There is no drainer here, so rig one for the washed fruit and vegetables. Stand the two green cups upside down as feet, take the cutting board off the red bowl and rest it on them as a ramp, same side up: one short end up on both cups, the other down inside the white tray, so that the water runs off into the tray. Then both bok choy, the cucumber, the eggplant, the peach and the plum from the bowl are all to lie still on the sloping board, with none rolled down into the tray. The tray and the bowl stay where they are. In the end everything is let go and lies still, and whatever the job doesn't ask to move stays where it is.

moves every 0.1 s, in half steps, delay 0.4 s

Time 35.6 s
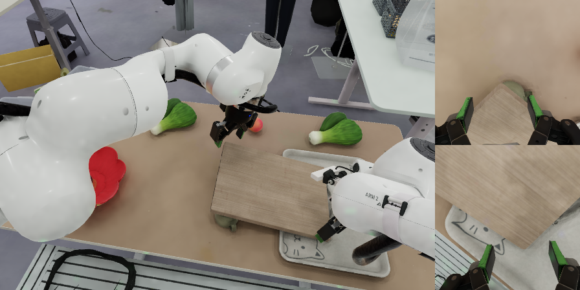C548 R572677333481598504583514554069e581553229 L508665400480598505583514554071e432586318

R634496549492544489500 L373516554498554498500
R626494550494544491500 L375514555498554498500
R628492550494544491500 L376514557498554498500
R630494549492544491500 L377516555496554499500
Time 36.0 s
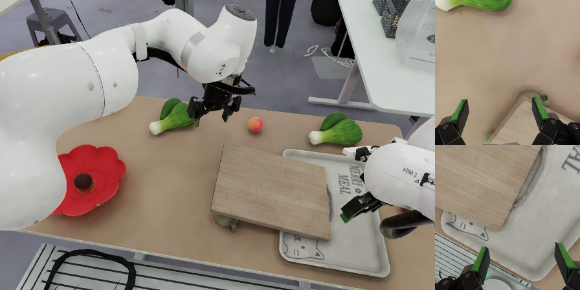C548 R589666338486599505594511533081e580553227 L491656409480598507594517531082e424577317

R611494542492538491500 L377516555496554499500
R593494537495532493500 L380514557496554499500
R561494522497522496500 L379514555496554499500
R539496514498512498500 L378514557495552497500
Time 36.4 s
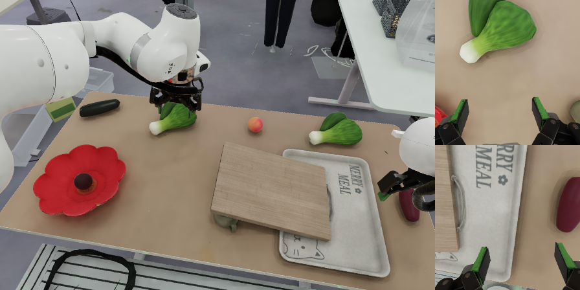C548 R621665350496600503600504494081e584552244 L461659423485598513597517484082e409568316

R513498506 L380514557497554496500
R503498504 L382514556498554498500
L382516556496554499500
L382514560496554499500
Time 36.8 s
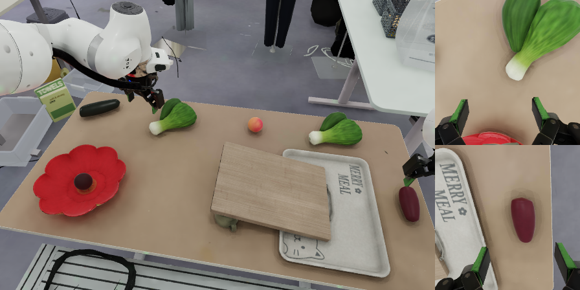C548 R636664355500600500597500476081e589553254 L434662436491599514583515446082e399566318

L398510556495546497500
L414508545496538499500
L450504529498526498500
L468502517498514498500
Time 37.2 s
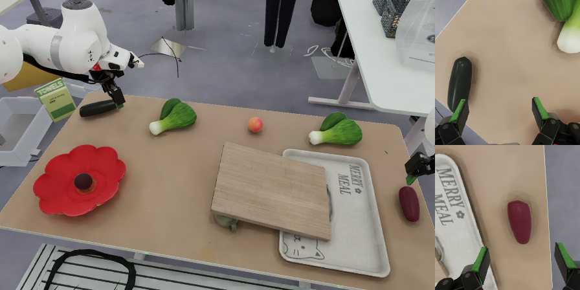C548 R637664356500600500597500476081e590554255 L410665447496599514557514419082e392567323

L491502506498508500500
L498500502
hold
hold
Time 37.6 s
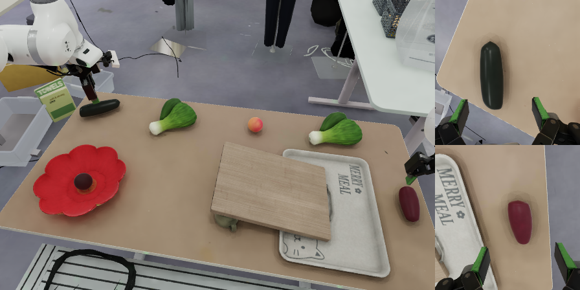C548 R637664356500600500597500476081e590554255 L393666455501599513536512407082e386572330

hold
hold
R500510498500500500492 L498510502502498500493
R500522498500498500492 L495520507502496500493
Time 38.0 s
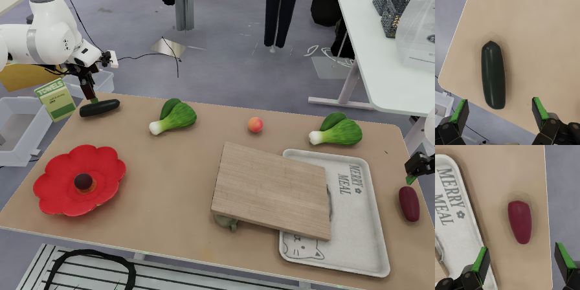C548 R637664356500600500597500476081e590554255 L393666456501599512534511406082e386573331

R502550500500496500494 L491548518504494497494
R503570504500494500500 L489566528506492497500
R505580503502492500500 L492578528506494497500
R505574503502492500500 L499574518
R502550500 L504548512
R502532502 L502528510
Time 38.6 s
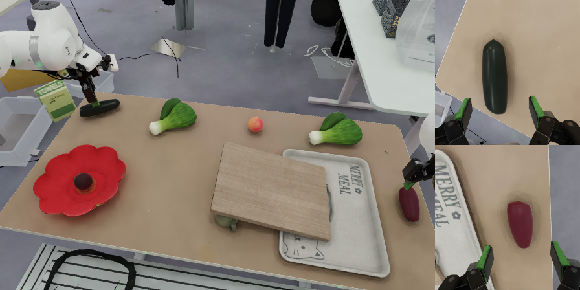C548 R636671355500600500598500478073e591554257 L391673458501599514537512408075e386575333

R500510502500498500460 L501508506500500500460
R500504502500498500460 L500504502500500500460
R500502502500498500460 L500502502500500500460
R502502502500500500460 L500500502500500500460
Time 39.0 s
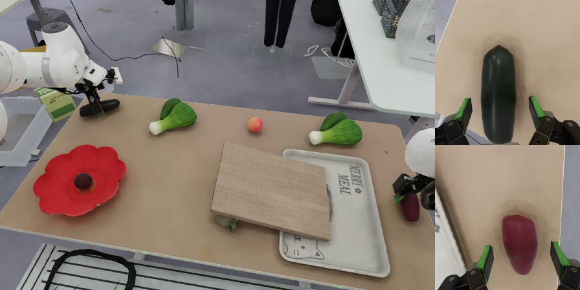C548 R637684355500600500598500482073e593556264 L391687461501599515539514409075e386580338

R502502502500500500460 L500500502500500500460
R502504502500500500460 L500502502500500500460
R500490502500500500460 L502488500500500500460
R500478500 L502474500500500500460
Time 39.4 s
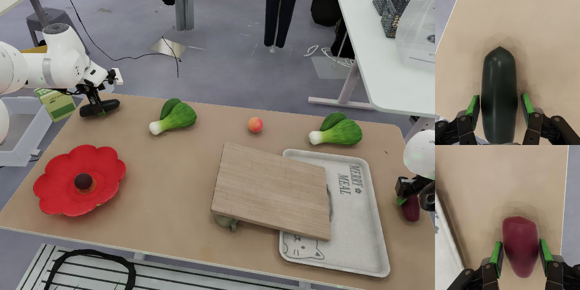C548 R637685355500600500598500482047e593556264 L391687461501599515539514409052e386581339

R489442498500506500490 L511436490500502500460
R479416493498512500490 L519410481500504502490
R441416488497530505490 L551416451499510504490
R416434482495546507490 L574440431499512504490
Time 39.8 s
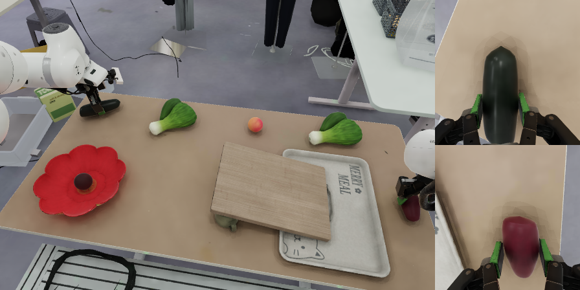C548 R637684355500600500598500482046e593556263 L391686462501599515539514409046e386580338

R387462478495558507490 L597468413499516506490
R378476476495568507490 L598478409501518508490
R374486474493568507490 L602484404501518506490
R376484476493568507490 L602484406501518506490
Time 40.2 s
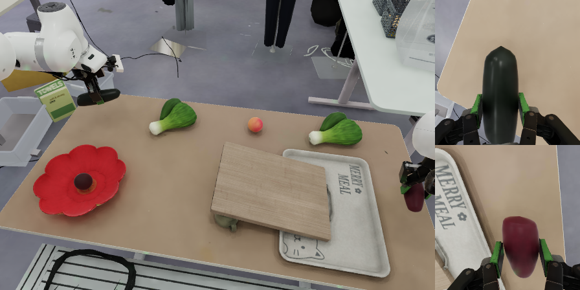C548 R629669354498600499594502465046e589553254 L398670455500599515534514407046e388573330

R376482476495568507490 L600480408499518506490
R376482476495568507490 L602480408499516508490
R374484474495570507490 L602482406499516508490
R377484478495570509490 L600482406501518508490
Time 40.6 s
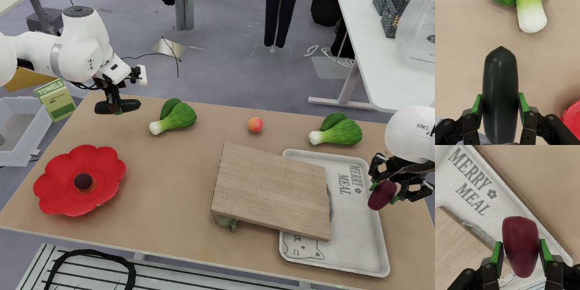C548 R603664350491600497565504424046e582552244 L421665436498599514519515403046e392563317

R389496478495560507490 L600482406501518506490
R403508480497554505490 L598482409499518506490
R441538490498536502490 L600482408499518506490
R469558495500516502490 L601480410499518506490
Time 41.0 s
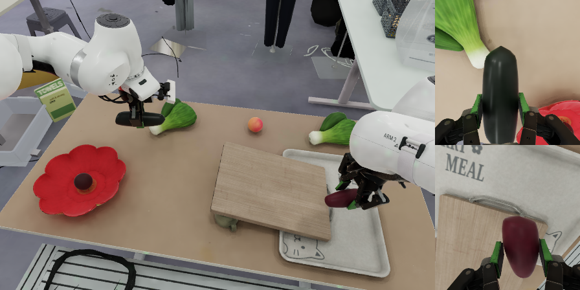C548 R576660345484599500517503401046e577552234 L444661416494599515505515401046e395558306

R496566501500506502490 L588482420499516506490
R499560504 L574484433499512506490
R498540502 L546490460501508504490
R498528500 L530494475
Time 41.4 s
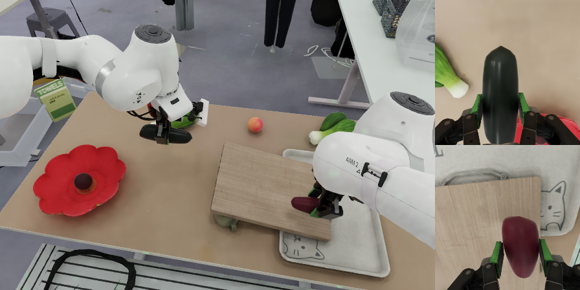C548 R559666341481598503483500401046e574553230 L469657394492598515488514402046e398556298

R498510500 L509498494
hold
hold
hold
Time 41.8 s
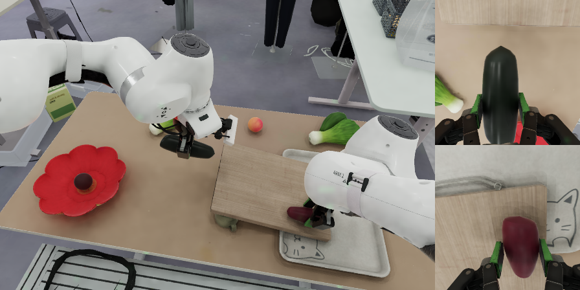C548 R558676342480598504483500402046e574552236 L480655383490598516481514403046e400556296

hold
hold
hold
R500502500500500500517
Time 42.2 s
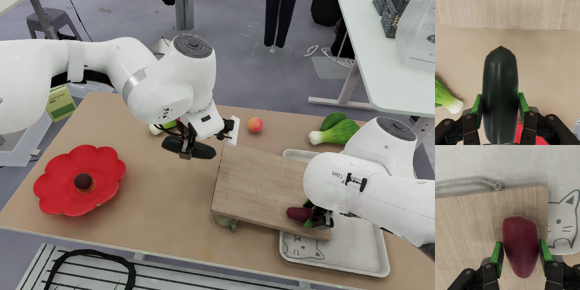C548 R558676342480598504483500402046e574552237 L481655383490598516481514403046e401556296

R500502500500500500517
R500488500500500500517
R500472500500500500510
R503438504 L509498490
R508414509 L517498483
R519424539499496496517 L542496462
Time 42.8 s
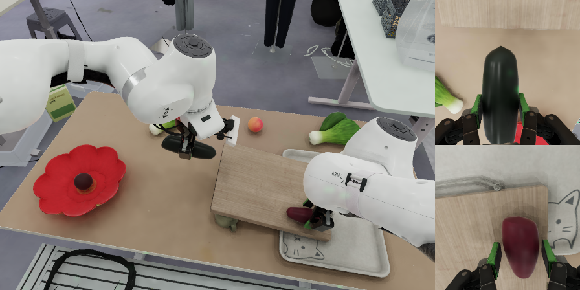C548 R558676342480598504483500402058e574552236 L481655383490598516481514403046e401556296

R529448564501494492518 L560496449
R541486601500492490515 L583496429500502502490
R548502620502490489500 L592496422
R551510633504488489500 L598494417
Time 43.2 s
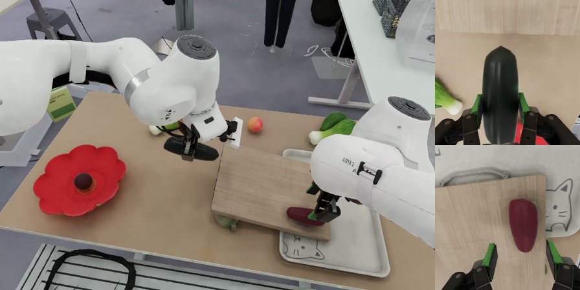C548 R559663344480598505484501401065e574553233 L484654380490598516481514403046e401556296

R550510631504488489500 L596494419
R550506630502488488500 L584506431
R552506629502488488500 L573518441
R552508631502490489500 L543546468
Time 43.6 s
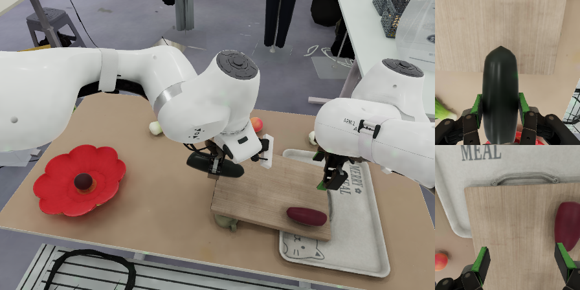C548 R567660366486599506491505401081e578553250 L502653364490598516480514403046e407558296

R550508630504488489500 L522562486
R543504612502490489500 L506566499
R541502597502492489500 L504556499
R529498562501494494500 L502538500
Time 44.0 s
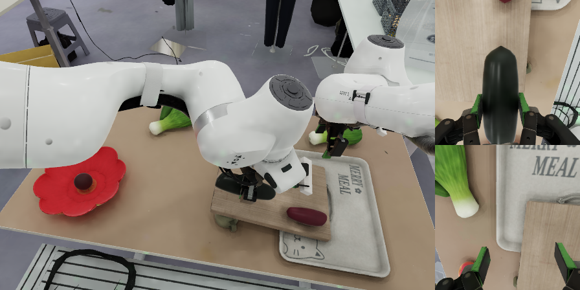C548 R577663394494599508501508400081e586560274 L518656350489598516480514403046e415562298

R519498539499498496500 L502528500
R511498514 L502514502
R505496505 L502506500
R504498497 L502502500
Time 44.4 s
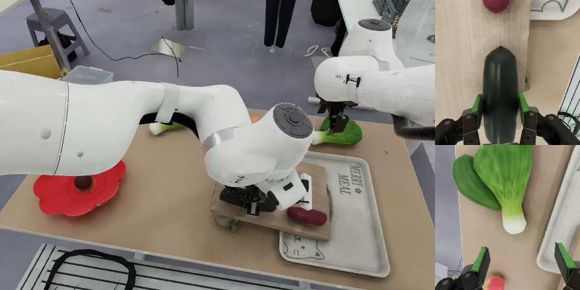C548 R585665416499599511509511401081e590570291 L520668349489598516480513403046e419565300

R506496497
R506496497
R504498497
hold
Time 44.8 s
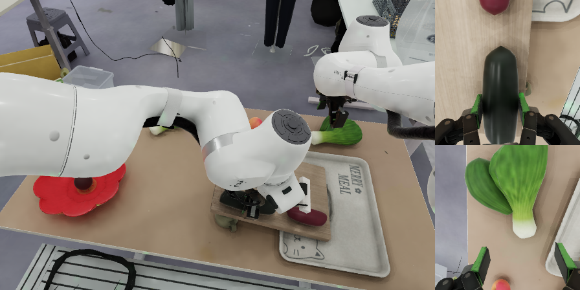C548 R586665420500599511510511401081e590574295 L520670349489598516480514403046e420566301

hold
hold
hold
R500510502500498500490 L500500500500500500517
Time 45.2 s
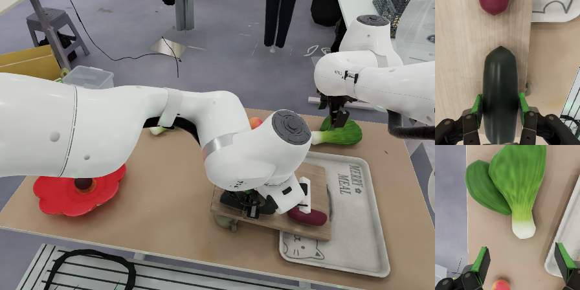C548 R587665419500599511509510401081e590574295 L520670349489598516480514403046e420566301

R500520502500498500490 L500500500500500500517
R498548502500496500493 L500486500500500500517
R499568504 L500472500500500500512
R499578504500496498500 L494440503
R501574506498496498500 L489418506498498500500
R499550504 L470424527496492499519
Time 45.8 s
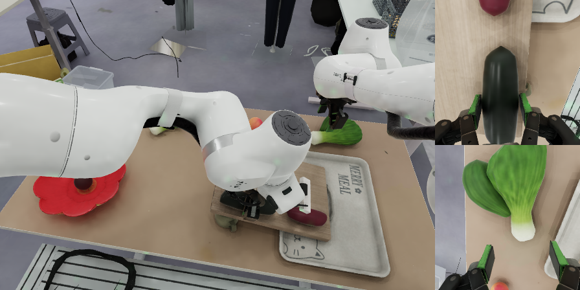C548 R587668419500599510510510401071e590574296 L520670349489598516480514403055e419565301

R501530504500498500500 L455446546496488499519
R500508502500498500460 L435486574495482497517
R498502500500498500460 L423506586495478495509
R500502502500498502460 L415518595495476493500
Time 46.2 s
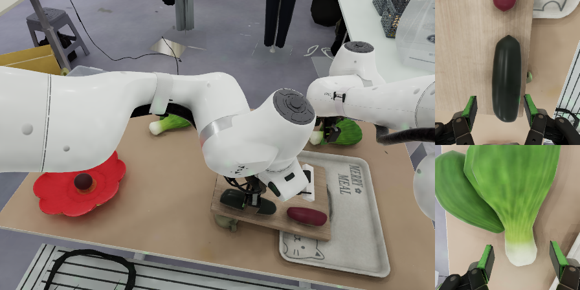C548 R587683419501600509513509401071e590578300 L519658351490598516482514403063e416563299

R500502500500500502460 L415518595495476493500
R500502500500500502460 L416516593495476495500
R500504500500500500464 L417516595495476495500
R500490500500500500464 L417516597495476495500
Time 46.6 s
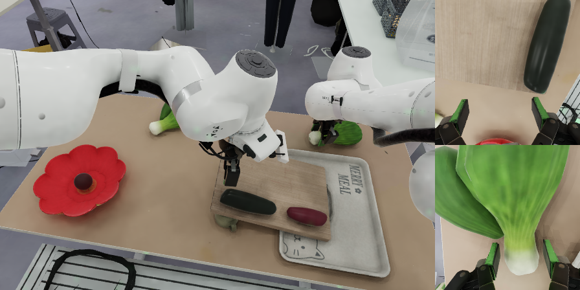C548 R587685420501600509514509401051e590580301 L504655368491599512498512401081e410561300

R500476500500500500464 L419518597495476493500
R496440490500496502490 L421516598495476493500
R490414479500492502490 L419514599495476495500
R472414444503478504490 L421514598495476495500
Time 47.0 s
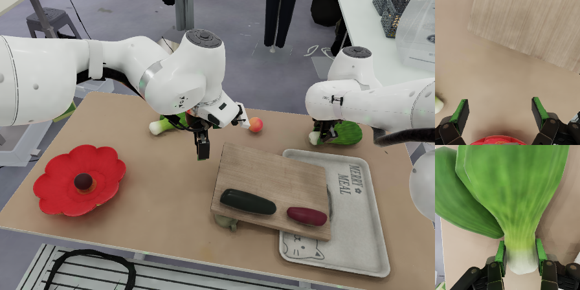C548 R587685420501600509514509401036e590579301 L485659390493599507518509402081e406561305

R460432418503468508490 L423516596495476493500
R447460391506460509490 L433512582495480495500
R446472381508454511490 L443510570495484495500
R438482374508452511490 L470502541495490497500
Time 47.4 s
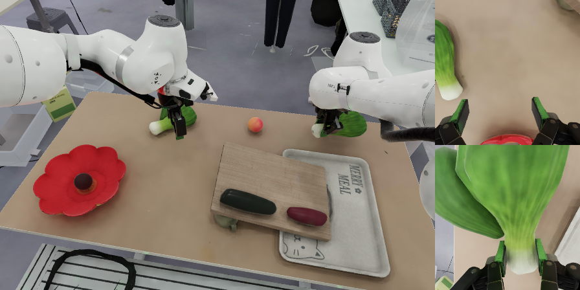C548 R585672417500600510520510402036e589574295 L467663411496600504537505407081e403564314

R440480374508452511490 L480502528498494498500
R441478378508452511490 L495498509
R441478376508452511490
R449490391508458509490 L502496498
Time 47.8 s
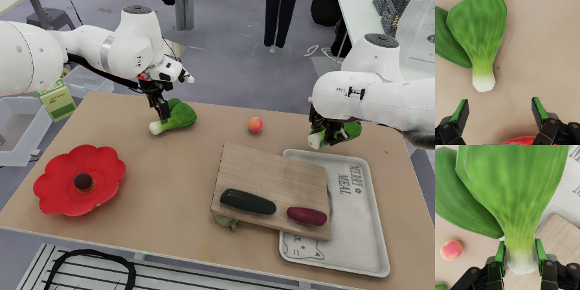C548 R574664395490599512549515414036e585560274 L453666428500600501551501414081e402569322

R454502404506464509490 L500496498
R472534444503478506490
R487556472501490504490
R495564495
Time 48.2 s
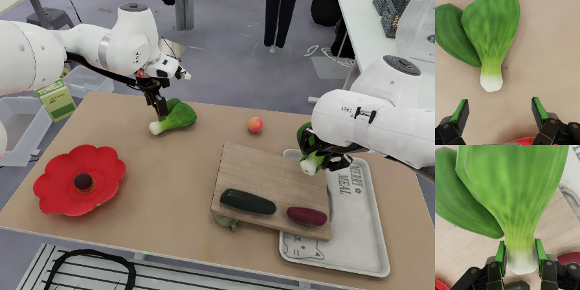C548 R562660369479597511575523438036e578553252 L451667431500600500552500415081e402571325

R496560501
R498540502
R496528503
R496510503
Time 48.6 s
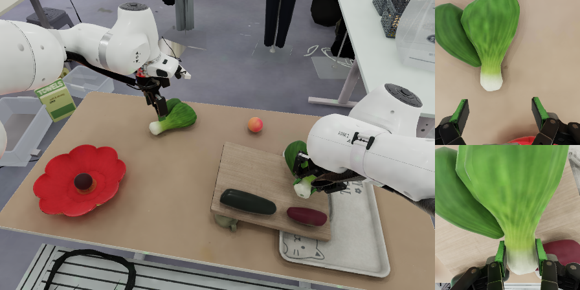C548 R557668357474596509582527450036e576552245 L451666431500600500552500415081e402571324

hold
hold
hold
hold
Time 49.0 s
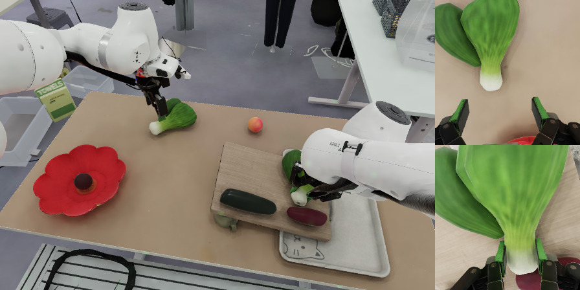C548 R557676358474596509582527450036e577553250 L451666430500600500552500415081e402571324

R498500500500500500517 L499510504500500500490
R498498500500500500517 L495522509502502500490
R500486500500500500517 L491550520504502497492
R500474500500500500510 L487568529506502497500
R506444499 L491578522
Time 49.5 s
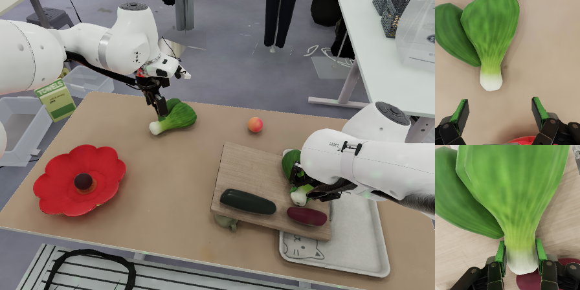C548 R556676358474596509582527450036e577553250 L451666430500600500552500415081e402571325

R510422500500504500500 L500576512
R535410514498516500528 L505552503
R553414528498528500528 L501534504
R585436549496540501524 L498510502502500500460
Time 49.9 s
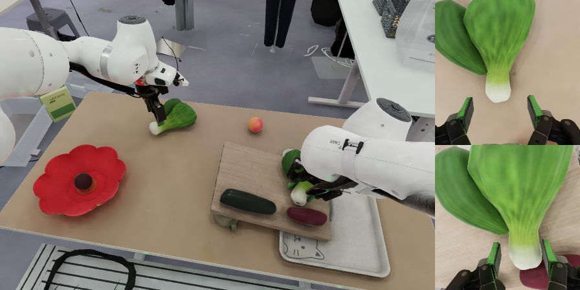C548 R556672358473596510582528451053e577552248 L449677434501600502551501414071e402574328

R597452559496550503514 L498504500502500500460
R604464564496554503500 L500502500500500500460
R602462566498554502500 L500502500500500500460
R586466555498544500500 L500502500500500500460
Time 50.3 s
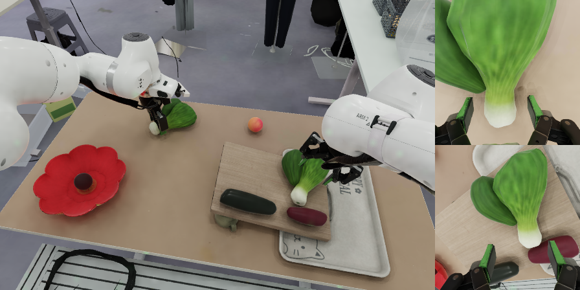C548 R564655363474596514573529438072e577552242 L449687435502600502551501414071e403577331

R572472545498536500500 L500502502500500500460
R545484527496524501500 L500488500500500500465
R531488517498516498500 L500474500500500500465
R513494504498508498500 L507438491500500502465
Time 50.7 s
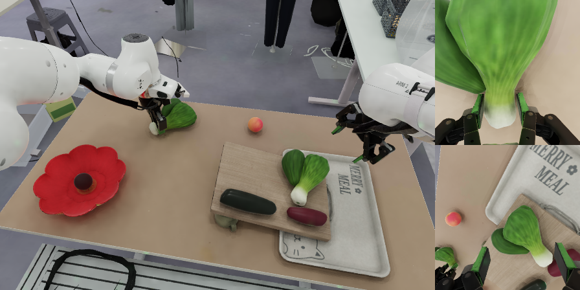C548 R585646377479595522542530414081e580552248 L449687435502600502551501414040e403577331

R508496501 L515414483500498502490
R504498497 L543414456501490504490
R504498497 L562430435503486506490
R504498497 L583458413504484510490
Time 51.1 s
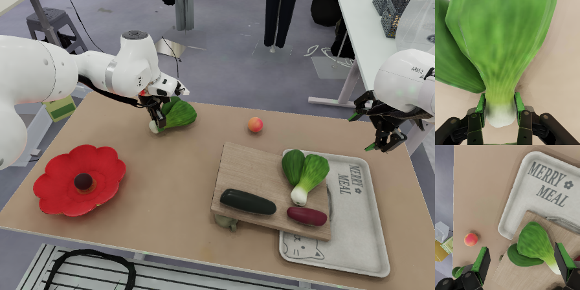C548 R593643383482595524528529408081e582553252 L449684435502600503551501414036e403576330

R504498497 L587470404504480510490
R504498497 L590478406504480510490
L590476408505480507490
L588474406503480508490
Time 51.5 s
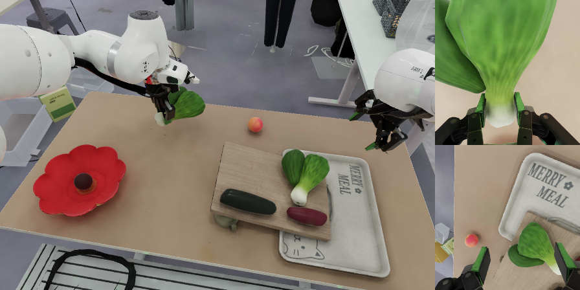C548 R594643383482595524527529408081e582553253 L460667425499600504557504418036e404569321

L588472406504480510490
L590474408504480510490
L594474409506480509490
L592476410503480508490
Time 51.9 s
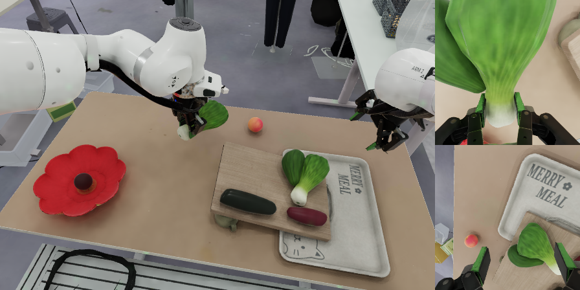C548 R594643383482595524527528408081e582553253 L480662404493600506568509427036e409566312

L593474411503480508490
L582484421503482508490
L574494431503484508490
L546528458503490506490
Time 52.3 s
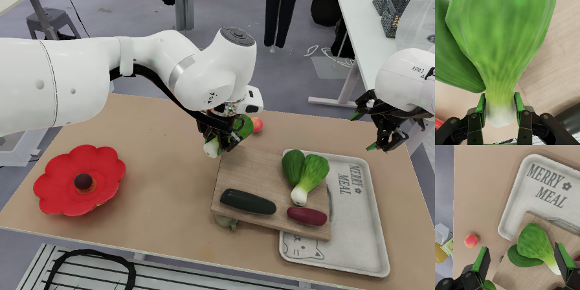C548 R594643382483595524527528408081e582553252 L501657383486599507577515438036e416567307

L523550482503494504490
L504564499
L502560502
L498542502
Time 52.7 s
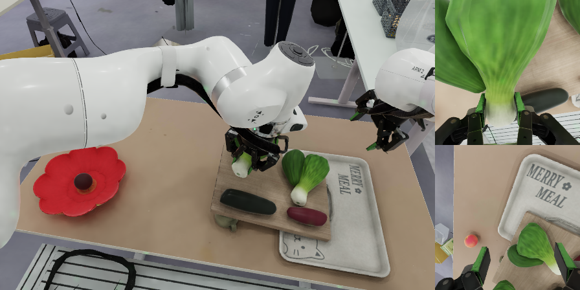C548 R594643382483595524527528408081e582553252 L517655366481598506583520448036e426571305

L500528502
L500508502
hold
hold
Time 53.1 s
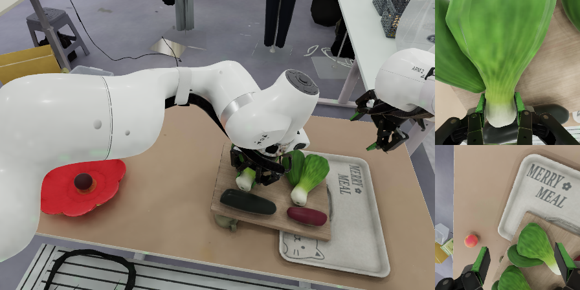C548 R594643382483595524527528408081e582553252 L519668364480598506584521450036e429575306

hold
L500502502500500500517
L500500502500500500517
L500488502500500500517
L500474500500500500511
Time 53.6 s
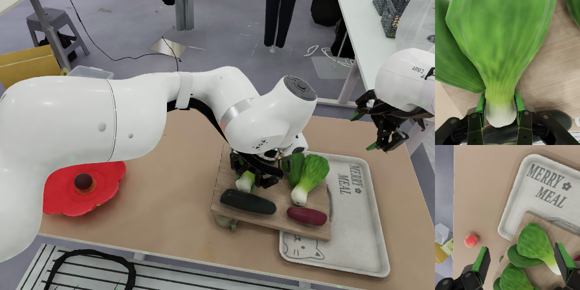C548 R594643382483595524527528408081e582553252 L519670364480598506584521450036e429575307

R489504510500502500500 L492440499
R477508518500506500500 L486416498500504500500
R446520543500512500500 L458422503498510498529
R425528561498516500500 L434446505496514499529
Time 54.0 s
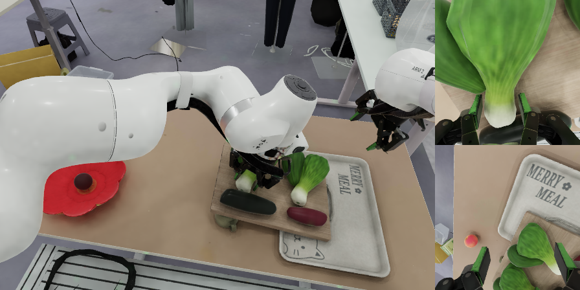C548 R594643382483595524527528408081e582553253 L519669365480598507584521450051e429575306

R404536579498522500500 L396488511493522497527
R397538588498526502500 L378506512495528495519
R392540591498526500500 L364518511495528493511
R392540591498526500500 L364514511495530493500
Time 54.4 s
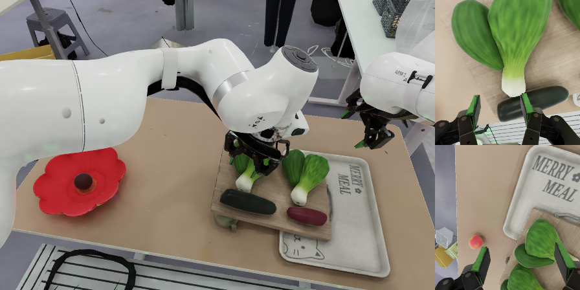C548 R587645388484595525521528406081e583554257 L514654366480598508582521446058e423569303

R394538591498526500500 L368514512495530493500
R396538590498524500500 L368516512495528493500
R410534580498522498500 L368516512493528493500
R421528572498520498500 L368514512493530495500
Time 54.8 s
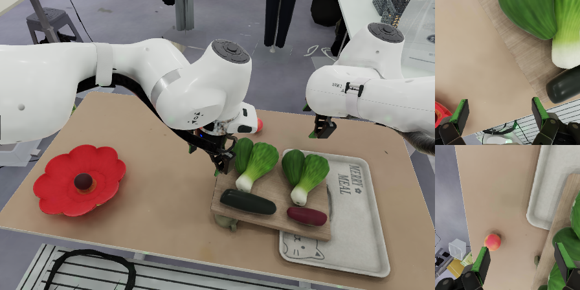C548 R564654405488596526503527404081e583560274 L488654369485599507569516430082e405558295

R449516547498514500500 L368514514495530495500
R468510530498508500500 L368514514495530493500
R492504512 L368514512495530493500
R497500505 L370514514495530493500
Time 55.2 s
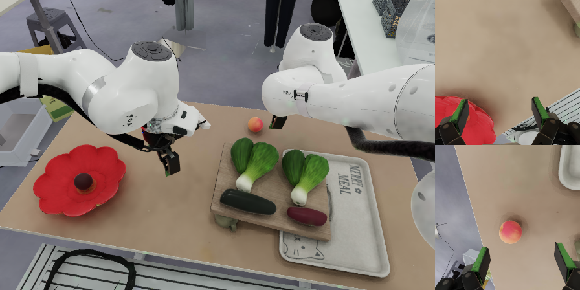C548 R542662422492596527486526405081e579571292 L459657373490599506553510416082e389552285

L372514513495530495500
L371514516495530495500
L389510513497526494500
L406510510497520494500
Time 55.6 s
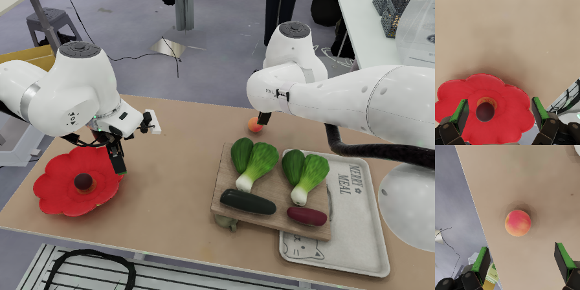C548 R536663428493596527481525405081e575576298 L431660376495600503532505405082e378551277

L442506506498514498500
L462504504498508498500
L488500500
L496500499
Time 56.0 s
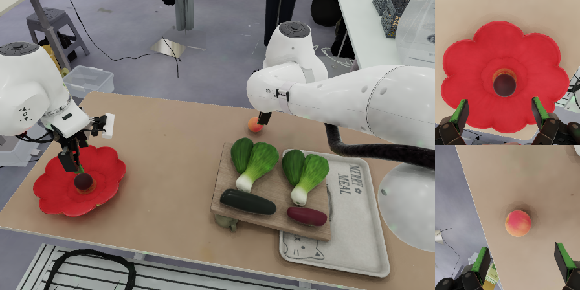C548 R536663428493596527481525405081e575576298 L405663379499600501513501401082e372552273

hold
hold
hold
hold
